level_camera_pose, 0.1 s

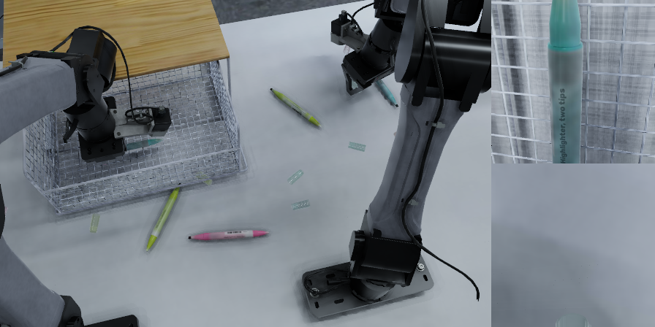R 234 684 582, -9 99 11, 83 2 56, 43. L -241 646 403, -5 98 18, 25 19 -95, 27. Camera 703, 0 87 50, 100 0 0
R559671396491599511583502556043 L440661351495598518525519405027

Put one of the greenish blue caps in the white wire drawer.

R559671396491599512583501556000
